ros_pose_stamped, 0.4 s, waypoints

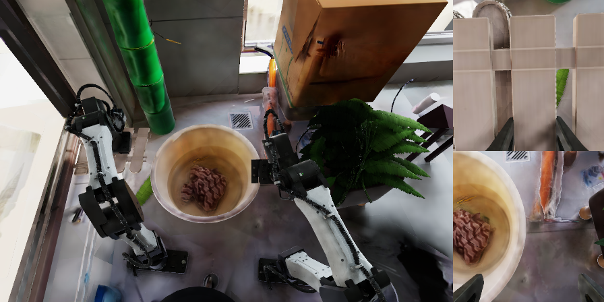R 248 -128 263, 55 6 -83, 11 -99 0, 94. L 315 376 205, 33 6 -94, 11 -99 -2, 38. Camera -149 -14 961, 54 4 -84, 9 -100 1
right_pose: {position: {x: 0.2475, y: -0.1279, z: 0.2631}, orientation: {x: -0.955, y: -0.053, z: -0.291, w: 0.018}}
right_gripper: {position: 0.0937}
left_pose: {position: {x: 0.3153, y: 0.3758, z: 0.2047}, orientation: {x: -0.985, y: -0.052, z: -0.166, w: 0.020}}
left_gripper: {position: 0.0384}

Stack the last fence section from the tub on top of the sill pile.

right_pose: {position: {x: 0.2475, y: -0.1279, z: 0.2631}, orientation: {x: -0.955, y: -0.052, z: -0.291, w: 0.019}}
right_gripper: {position: 0.0938}
left_pose: {position: {x: 0.3200, y: 0.4261, z: 0.2128}, orientation: {x: -0.979, y: -0.070, z: -0.189, w: 0.014}}
left_gripper: {position: 0.0252}
